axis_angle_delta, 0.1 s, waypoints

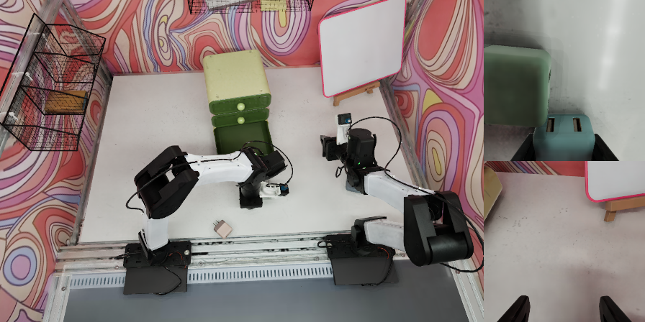R 335 -261 101, 86 12 -50, 13 -99 -1, 58. L 157 18 19, -1 2 -100, -100 0 1, 45. Camera -188 39 933, 47 0 -88, -4 -100 -2

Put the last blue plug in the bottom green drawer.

right position: -0.1 0.0 -0.1; rotation: -0.91 -0.11 -0.40 0.8; gripper: 5.9
left position: 0.1 0.0 0.0; rotation: -0.39 0.34 -0.86 0.3; gripper: 2.5
